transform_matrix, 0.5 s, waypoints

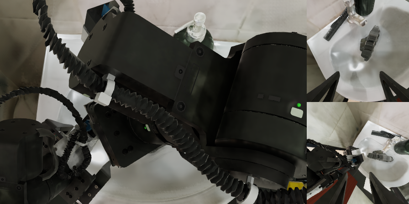R 256 100 255, 28 44 -85, 36 -87 -33, 49. L 263 168 62, 42 -44 -79, -80 -59 -10, 87. Camera 148 77 663, 27 -6 -96, -21 -98 0
right matrix: 0.890 0.357 0.283 0.256 0.211 -0.874 0.438 0.100 0.403 -0.330 -0.853 0.255; gripper: 0.049
left matrix: 0.424 -0.802 0.420 0.263 -0.676 -0.589 -0.443 0.168 0.603 -0.096 -0.792 0.062; gripper: 0.087

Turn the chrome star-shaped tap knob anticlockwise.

right matrix: 0.891 0.357 0.281 0.256 0.212 -0.875 0.436 0.100 0.402 -0.329 -0.855 0.254; gripper: 0.048
left matrix: 0.475 -0.762 0.441 0.249 -0.625 -0.645 -0.440 0.191 0.619 -0.067 -0.782 0.070; gripper: 0.088
